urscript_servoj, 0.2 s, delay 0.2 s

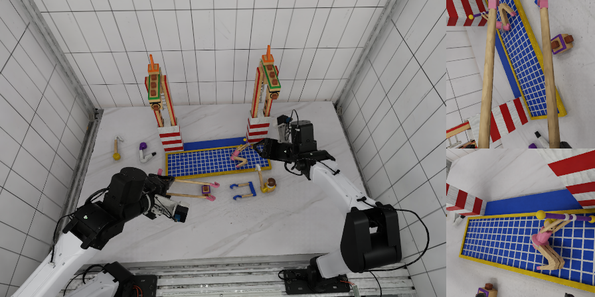R joints 10 87 62 -16 -29 23, 403 -155 174, 56 58 -59, 21 -79 -58, 53. L joints -34 51 56 -46 1 84, 228 142 241, 61 -45 -66, -59 30 -75, 53. Camera -99 -2 933, 55 -2 -83, -4 -100 0
servoj([0.1679, 1.5199, 1.0761, -0.2737, -0.5027, 0.3983]) # right
rq_move(111) # right
servoj([-0.5998, 0.8924, 0.9824, -0.7993, 0.0233, 1.4746]) # left
rq_move(111) # left

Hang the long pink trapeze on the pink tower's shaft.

servoj([0.2207, 1.5607, 1.2383, -0.5719, -0.5073, 0.6744]) # right
rq_move(110) # right
servoj([-0.9014, 0.9389, 0.8020, -0.2409, -0.4870, 1.5651]) # left
rq_move(220) # left
